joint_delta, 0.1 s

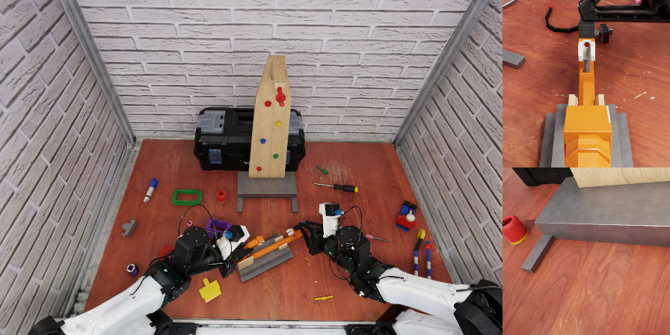R joints 37 67 15 33 1 24, 281 -107 119, 77 54 -35, 41 -83 -38, 24. L joints -36 52 17 11 24 11, 200 70 139, 42 -83 -38, -89 -45 0, 16. Camera -116 65 887, 63 -1 -78, 1 -100 1

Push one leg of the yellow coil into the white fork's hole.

R499491506484494497501 L500500500500500500493
